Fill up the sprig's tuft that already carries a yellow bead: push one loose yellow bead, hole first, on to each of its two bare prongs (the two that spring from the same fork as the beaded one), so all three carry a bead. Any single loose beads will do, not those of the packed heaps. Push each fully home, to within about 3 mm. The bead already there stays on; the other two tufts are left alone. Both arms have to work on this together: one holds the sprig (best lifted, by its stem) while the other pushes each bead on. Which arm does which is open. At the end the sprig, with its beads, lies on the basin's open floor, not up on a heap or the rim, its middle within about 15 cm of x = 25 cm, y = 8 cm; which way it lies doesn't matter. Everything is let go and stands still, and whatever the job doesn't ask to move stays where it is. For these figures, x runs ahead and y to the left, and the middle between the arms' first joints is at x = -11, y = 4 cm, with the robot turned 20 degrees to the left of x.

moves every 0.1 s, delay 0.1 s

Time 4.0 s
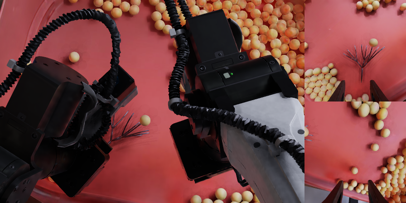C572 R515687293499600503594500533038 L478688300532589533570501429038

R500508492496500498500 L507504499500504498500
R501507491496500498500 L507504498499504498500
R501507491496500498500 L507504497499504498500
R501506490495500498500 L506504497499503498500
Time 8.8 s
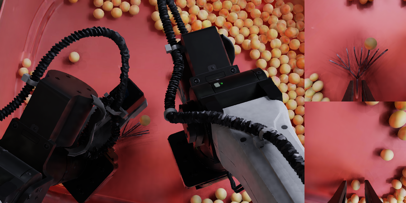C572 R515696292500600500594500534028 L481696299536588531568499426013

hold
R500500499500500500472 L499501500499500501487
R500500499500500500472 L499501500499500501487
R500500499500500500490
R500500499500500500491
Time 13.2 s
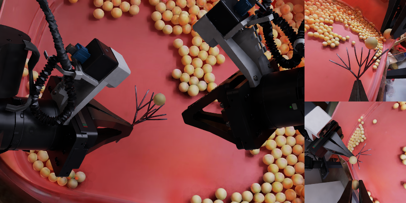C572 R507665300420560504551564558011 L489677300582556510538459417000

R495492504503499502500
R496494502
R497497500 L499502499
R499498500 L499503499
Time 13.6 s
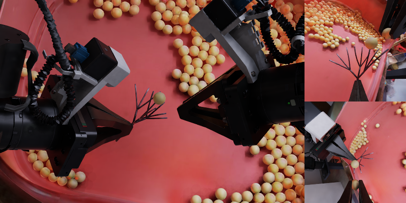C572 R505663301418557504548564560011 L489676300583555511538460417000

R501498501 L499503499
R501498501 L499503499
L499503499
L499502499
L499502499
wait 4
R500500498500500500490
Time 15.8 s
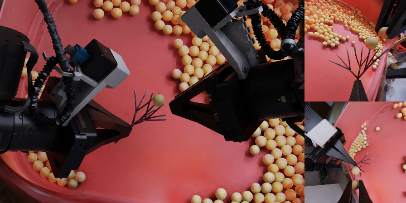C572 R503663302418557506548563561011 L489677299582556510538459417000

R499504494
R499502497
hold
hold
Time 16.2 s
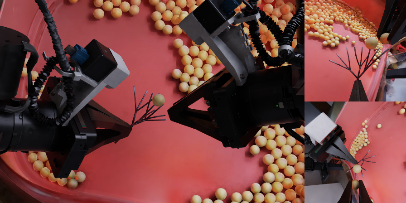C572 R502664301418557505548564560011 L489677299582556510538459417000

hold
R499502499
R498503499
R497504499
R496504500
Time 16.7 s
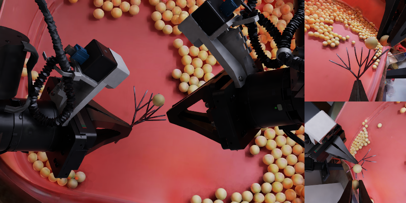C572 R502664300418557505548564560011 L489677299582556510538459417000

R495504500
R494504501
R495504501
R494504500
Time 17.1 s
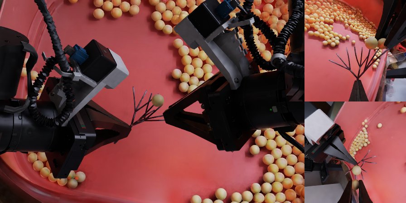C572 R501666300418557505548564560011 L489677299582556510539459417000

R495503500
R497501500
R498501500 L502499501
R498501499 L502499500
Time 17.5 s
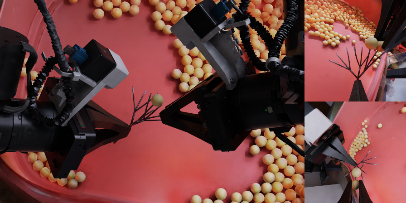C572 R500666300418557505548564560010 L489677299582557511539459418000

R498501499 L502499501
R498501499 L502499501
R498501499
R498501499
R498501499
hold
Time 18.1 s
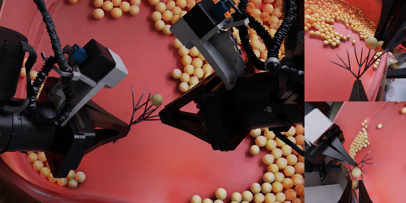C572 R500666301418557505548563560010 L488677300582557511539459418000

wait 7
R500500500
hold
hold
hold
R500500500500500500518
R500500500500500500518
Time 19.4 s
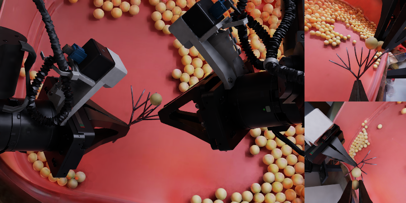C572 R500666301418557506548563561012 L488677300582557511539459418000

R500500500500500500515
R504500502
R506500504 L499503497
R505500504 L498504497
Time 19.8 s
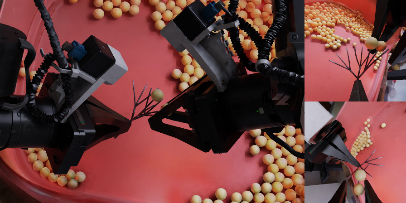C572 R498666300418557503547564561027 L489676301583555512539460417000

R504500503 L498504497
R504500503 L498504497
R505499503 L499504497
R505498502 L499504497
R508495501 L499503497
R511492500 L499503497
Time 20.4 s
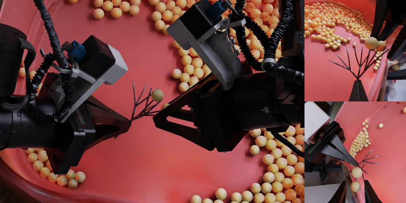C572 R500666300418557505548564560027 L489676301583555512539460417000

R516487500 L499503497
R519483501503498500500 L499503498
R517485501501501498500 L499503498
R514490499498503497500 L499503498
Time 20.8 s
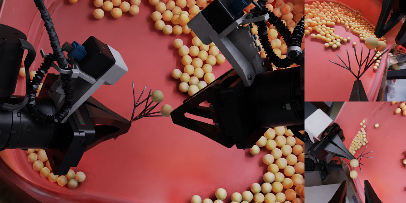C572 R504664301418558506550564559027 L489676300582555512539460417000

R512495498494508494500 L500502499
R513495500492512491500 L501502499500498500500
R514497503491516488500 L502501499502496499500
R514499504491519487500 L503501499503494498500
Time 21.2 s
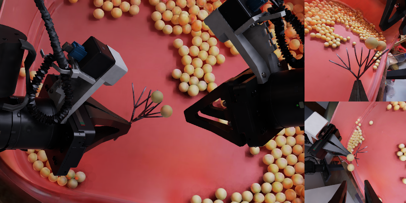C572 R509662300422562509557565550027 L489677300582556511539459418000

R513504506490521487500 L505498502507491497500
R511509507490521486500 L506491508511489496500
R510512508490522486500 L507485512514486495500
R509513509490521485500 L507480515517484494500
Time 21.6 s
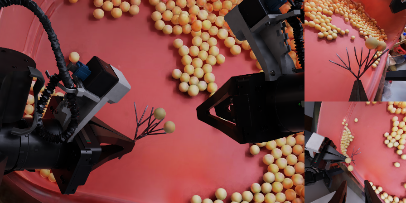C572 R512663300432571515572563529027 L490682296582556513543455422000

R507513509491521485500 L507480516517483494500
R507513510491521485500 L507479518518482493500
R508513510492522485500 L506478520518481492500
R508513510492522485500 L505477520518481492500
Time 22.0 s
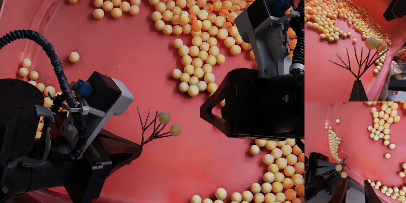C572 R514667301443580516582557508027 L492683295581554524550459424000

R509513511492522485496 L504475520519481491500
R509514511492522485500 L504473520519480490500
R509515512492522484500 L502474520519480490500
R509516514492522484500 L501475520519480489500
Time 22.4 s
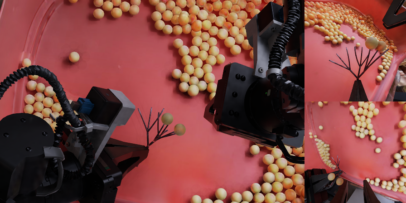C572 R515671301458589516588544483024 L494684294578548539559463428000

R509517515491523484500 L500477520518480490500
R510517516491523484500 L499481519517481490500
R510517514491523484500 L497481518515482490500
R510518512490522484500 L496480517515484490500
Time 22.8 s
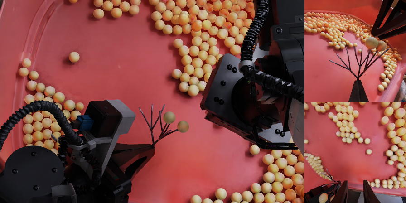C572 R516676304472595513587531461024 L496684295575540552565467432000

R509520509489522483500 L495479516514486491500
R509522507489521483500 L495478515512488492500
R508517505492516486500 L495478513511490493500
R508515503494513488500 L495480512509491494500
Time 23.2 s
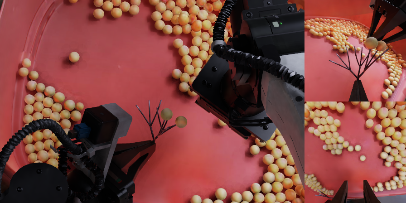C572 R517680306484598508581518444024 L496684296572535559569468435000

R508512504495511489500 L495483510508493495500
R506512505496509490500 L495485508507494496500
R505513504496507491500 L496487507506495497500
R504513502496505491500 L497489506505496497500
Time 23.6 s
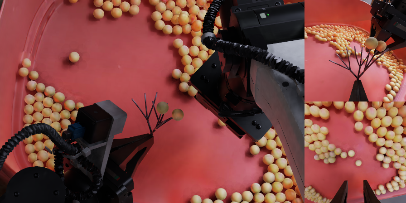C572 R518685306491600503573509433024 L495682298570530564571469437000

R504512503497504491500 L499491504504498498500
R503512503497503492500 L500495501
R503510503498502492500
R503507503499501493500
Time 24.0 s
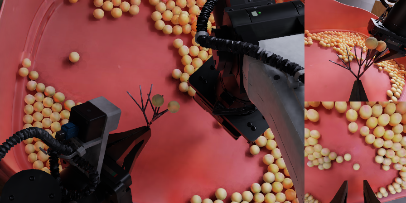C572 R519688306494600500570504429024 L495679300569526568572470438000

R503505504500500494500
R502504504500500494500
R502504504500500494500
R502504504500499494500
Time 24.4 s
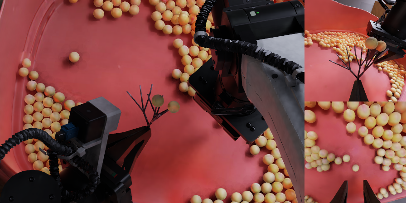C572 R519688306495600499569503428024 L495679300569526568572470438000

R502504503500499495500
R502502502500500496500
R502501501
hold
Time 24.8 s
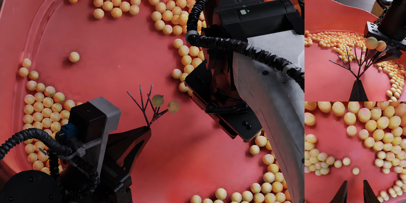C572 R519689307499600500570500428024 L495679300569526568572470438000

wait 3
R499503499
R499505499
R499510499500499500500
R499513499
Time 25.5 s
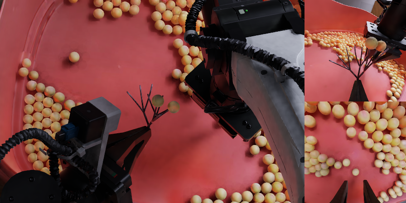C572 R519689307500600500570500428024 L495679300569526568572470438000

R499515499
R500513499
R500513499
R500514499
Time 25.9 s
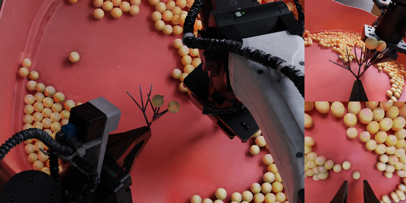C572 R519691307500600500570499428024 L495679300569526568572470438000

R500515498
R500516497
R500513498
R500509498
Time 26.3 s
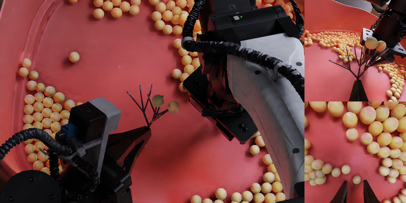C572 R519694307500600499570499428024 L495679300569526568572470438000

R501507499
R501507498
R501507497
R501506497
